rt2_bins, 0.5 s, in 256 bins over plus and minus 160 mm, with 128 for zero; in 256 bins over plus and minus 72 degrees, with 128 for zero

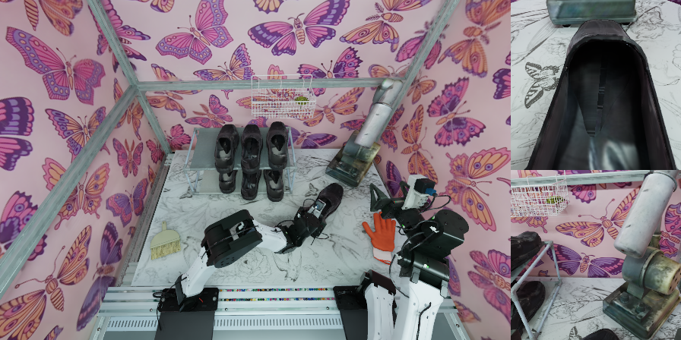R 233 -326 351, 99 10 -4, 9 -99 -3, 92. L 287 -176 78, 71 -59 -40, -65 -76 -3, 69. Camera -127 65 868, 64 0 -77, -1 -100 -1

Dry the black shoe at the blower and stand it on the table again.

0 128 128 128 128 128 128 0 142 113 188 144 136 125 178
